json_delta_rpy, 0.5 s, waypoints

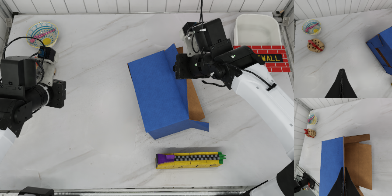R 376 -84 194, 40 45 -80, 24 -89 -39, 3. L 319 253 196, 62 -16 -77, -21 -98 4, 0. Camera -7 6 846, 40 0 -91, -1 -100 0

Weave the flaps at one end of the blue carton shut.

{"right": {"position": {"x": -12.6, "y": 59.5, "z": 9.4}, "rotation": {"roll": -9.0, "pitch": -1.4, "yaw": -4.9}, "grip": 0.00}, "left": {"position": {"x": 5.5, "y": 3.6, "z": 3.5}, "rotation": {"roll": 1.9, "pitch": -0.1, "yaw": 1.5}}}
